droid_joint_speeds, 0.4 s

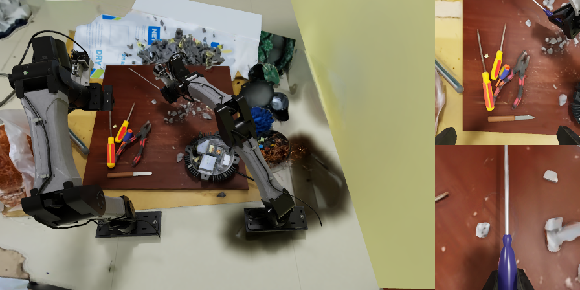R joints 34 148 130 -30 -11 -10, 523 144 67, 43 52 -74, 75 -66 -3, 16. L joints 12 76 99 -84 7 10, 275 292 321, 48 0 -88, 1 -100 1, 92. Camera -190 -28 888, 49 -3 -87, -4 -100 2

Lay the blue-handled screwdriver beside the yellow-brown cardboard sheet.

[0.01, 0.21, 0.20, 0.00, -0.01, 0.01, 0.87, 0.00, 0.00, 0.00, 0.00, 0.00, 0.00, 0.00]
